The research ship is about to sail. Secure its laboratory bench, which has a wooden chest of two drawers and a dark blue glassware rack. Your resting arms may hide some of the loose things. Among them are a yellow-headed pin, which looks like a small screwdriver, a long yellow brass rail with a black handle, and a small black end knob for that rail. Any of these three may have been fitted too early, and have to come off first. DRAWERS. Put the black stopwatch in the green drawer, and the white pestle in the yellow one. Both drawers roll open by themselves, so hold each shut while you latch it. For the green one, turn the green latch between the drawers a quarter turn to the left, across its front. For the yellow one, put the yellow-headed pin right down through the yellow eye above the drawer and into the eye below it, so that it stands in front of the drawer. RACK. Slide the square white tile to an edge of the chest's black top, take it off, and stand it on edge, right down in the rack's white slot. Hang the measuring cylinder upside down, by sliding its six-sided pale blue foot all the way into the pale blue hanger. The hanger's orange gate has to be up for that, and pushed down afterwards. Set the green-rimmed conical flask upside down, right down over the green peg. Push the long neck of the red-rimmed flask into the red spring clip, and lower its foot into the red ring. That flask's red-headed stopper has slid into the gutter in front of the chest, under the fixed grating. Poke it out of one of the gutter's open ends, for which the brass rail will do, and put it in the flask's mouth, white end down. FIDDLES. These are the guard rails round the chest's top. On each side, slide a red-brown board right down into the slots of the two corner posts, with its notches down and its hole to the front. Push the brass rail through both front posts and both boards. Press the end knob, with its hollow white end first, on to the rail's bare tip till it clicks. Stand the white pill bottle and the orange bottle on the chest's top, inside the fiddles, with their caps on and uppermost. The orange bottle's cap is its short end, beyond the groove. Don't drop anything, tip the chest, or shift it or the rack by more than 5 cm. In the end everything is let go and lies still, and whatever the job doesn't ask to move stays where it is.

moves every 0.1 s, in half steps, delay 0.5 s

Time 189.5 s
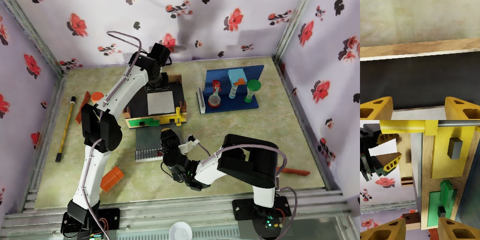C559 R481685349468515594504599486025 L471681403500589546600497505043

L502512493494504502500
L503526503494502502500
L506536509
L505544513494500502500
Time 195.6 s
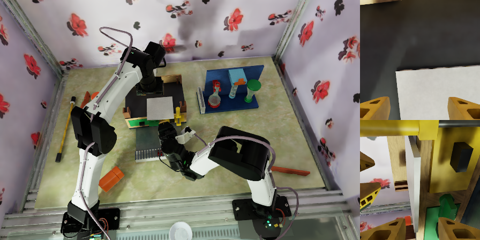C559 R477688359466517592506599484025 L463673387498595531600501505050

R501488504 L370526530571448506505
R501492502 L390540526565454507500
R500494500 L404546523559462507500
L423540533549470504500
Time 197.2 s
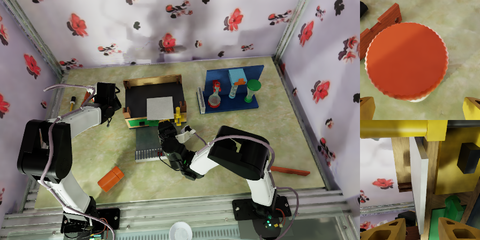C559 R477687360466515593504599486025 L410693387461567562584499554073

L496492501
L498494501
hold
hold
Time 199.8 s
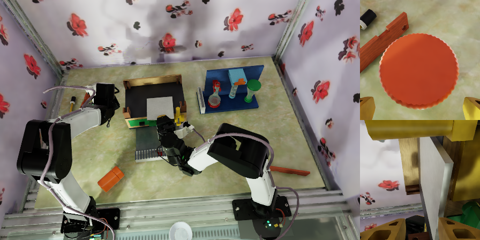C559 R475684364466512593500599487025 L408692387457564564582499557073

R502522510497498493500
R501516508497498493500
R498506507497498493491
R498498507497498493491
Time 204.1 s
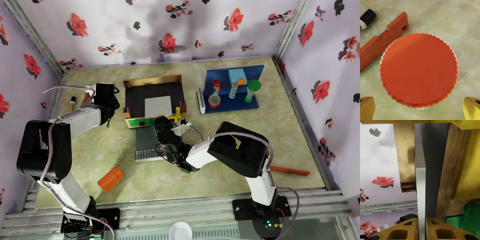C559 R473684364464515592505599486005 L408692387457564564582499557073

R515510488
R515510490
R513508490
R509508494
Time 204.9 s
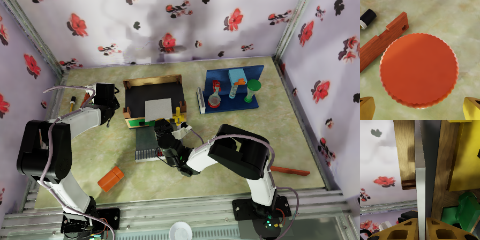C559 R474684362465515592504599486005 L408692387457564564582499557073

R500506500
R500506500
R500506500
R500504500
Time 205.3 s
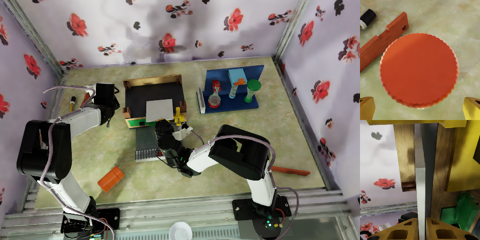C559 R474684361466515593503599485005 L408692387457564564582499557073

R500504500
R500504500
R500504500
R500504500
R500504500
R500504500
R500504500
R500504500
R500504500
R500504500
R500504500
R500508500499498498514
R501510502499500498511
R501512502500500500519
R500510504503500501510
R498510505503500503515
R498514505503500503510
R498514505501500504505
R497516503
R497516503
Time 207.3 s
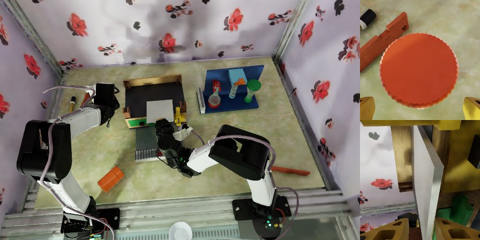C559 R475685361466516593505599484023 L408692387457564564582499557073

R496516501
R497516503
R497516503
R496514501
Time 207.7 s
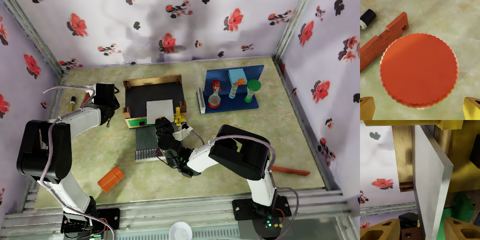C559 R475685361466516593505599485035 L408692387457564564582499557073

R496508501
R497500510
R500496517
R501496523
R500496528
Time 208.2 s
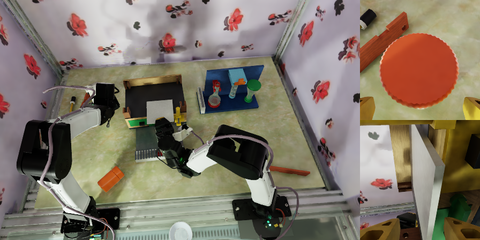C559 R475687361466516593505599485035 L408692387457564564582499557073

R496496527
R491494525
R487490522
R483482517503494501490
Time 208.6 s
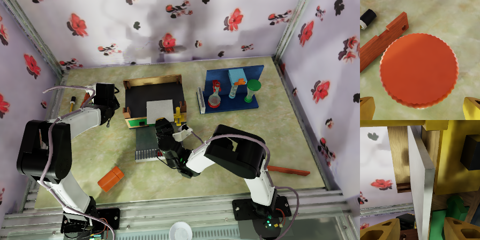C559 R475687362467515593504599485035 L408692387457564564582499557073

R484478513502494499490
R483472511503494501484
R485470510501496502489
R485472510501496502494
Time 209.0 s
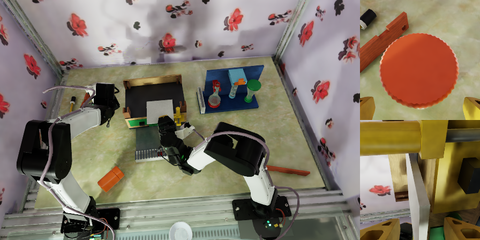C559 R477689366469516594504599484035 L408692387457564564582499557073

R486472508
R488474507
R488474507
R488474507
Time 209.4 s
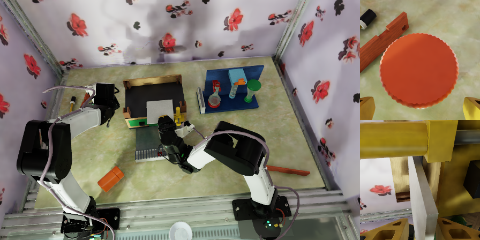C559 R477688367468516594504599485018 L408692387457564564582499557073

R488474507
R490476506
R493476505
R497476503
R496478501
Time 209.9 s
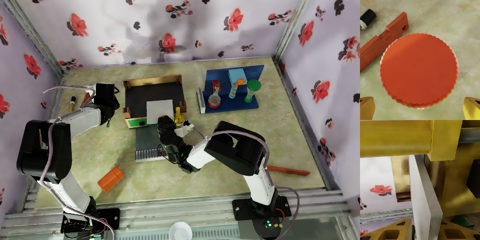C559 R476688367468516594504599485015 L408692387457564564582499557073

R498486501
R498494501
hold
hold
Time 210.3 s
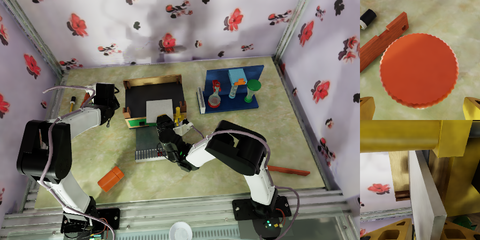C559 R475687368467517593506599484015 L408692387457564564582499557073

R500498500501500502485
R500498500501500502485
R500502500500500500495
R502508499
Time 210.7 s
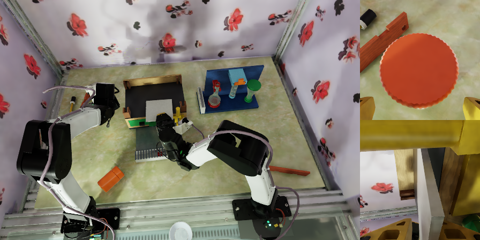C559 R475685368467516593505599485015 L408692387457564564582499557073

R502508499
R502506499
R502506499
R502506499
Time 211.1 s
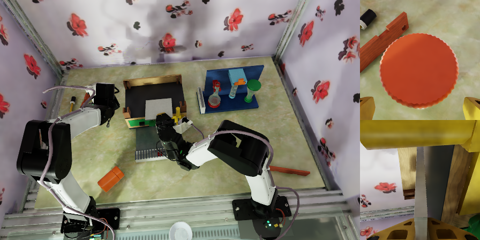C559 R475684368466515593503599486005 L408692387457564564582499557073

R502506499
R502506499
R502506499
R502506499
R502506499
R502504499
R502506499
R502504499
R502504499
R502504499
R502504499
R502504499
R502504499
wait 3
R502500499498500494495
R504496499496500491495
R506472498495498483495
R507446497495498476495
R521412505500496457495
R531382514508492443495
R552354533520490425495
R571342543527488410495
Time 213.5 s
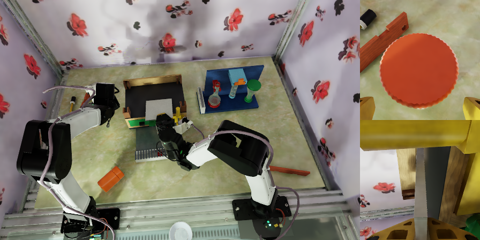C559 R475684368466515593504599485005 L408692387457564564582499557073

R584360551533488399495
R590380553535488392495
R590416553539490390495
R587434552540490390495
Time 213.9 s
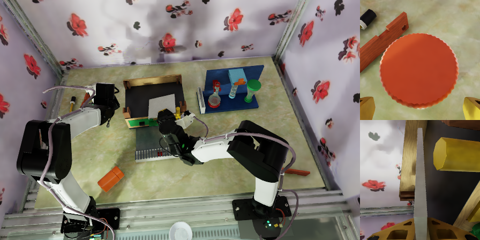C559 R480672369469523592528595486005 L408692387457564564582499557073

R586460550543492395495
R587484547545492401495
R579512542542494415495
R565524541539494429495
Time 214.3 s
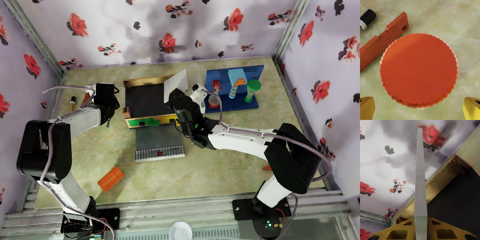C559 R494657378477522595565576498005 L408692387457564564582499557073

R538540532530494452495
R520556524522496468495
R503540512514496486495
R497520508512496497495
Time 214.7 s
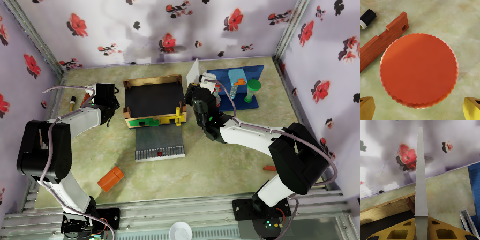C559 R512660387486520597595531507005 L408692387457564564582499557073

R492486507513496506495
R493472509514498508495
R492470507512498508495
R494472507511498506495
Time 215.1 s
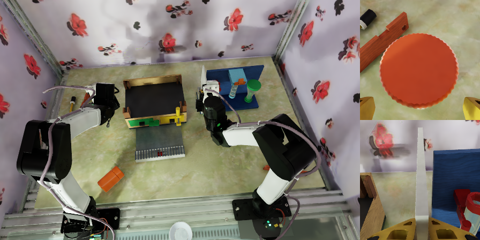C559 R521678391491520597600499509005 L408692387457564564582499557073

R494474507511498506495
R494474507511500506495
R493480505509500505495
R495486504506500504495
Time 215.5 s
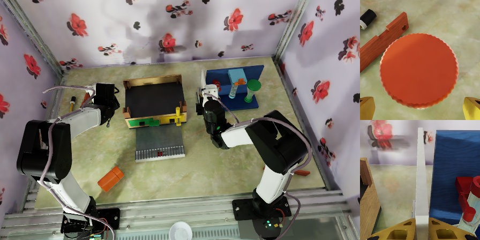C559 R521679391490519598599498510005 L408692387457564564582499557073

R497492503
R497494503
R496496501
R496498501
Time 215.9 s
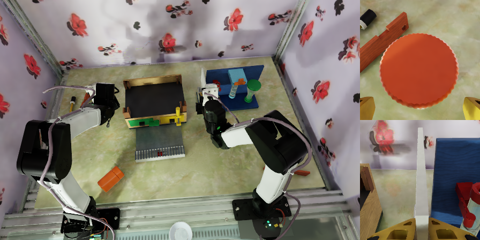C559 R521677391490517598599499511005 L408692387457564564582499557073

R496498501
R498496501
R498496501
R498494501
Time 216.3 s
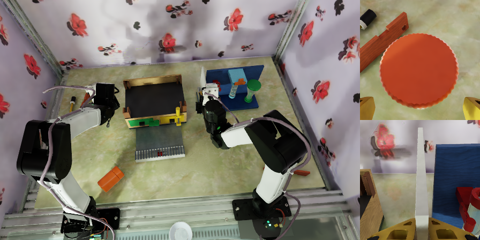C559 R521676392489515598599500511005 L408692387457564564582499557073

R498494501
R498496501
R499496503
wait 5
R498506501
R498510501503500501495
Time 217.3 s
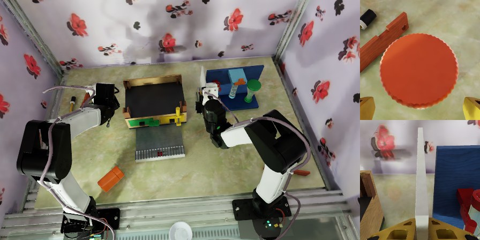C559 R521676392489514598599500511005 L408692387457564564582499557073

R499516503
R499520503
R500514500
R500512500504498500495
R502512499
R501518497
R500518496
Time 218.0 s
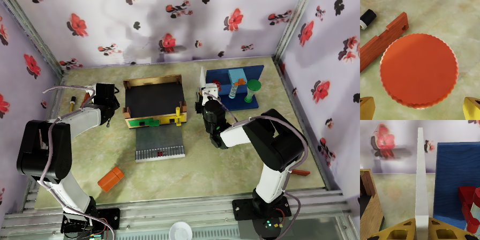C559 R520678392489514598599500511005 L408692387457564564582499557073

R502514495
R502512493
R502512493
R503514492
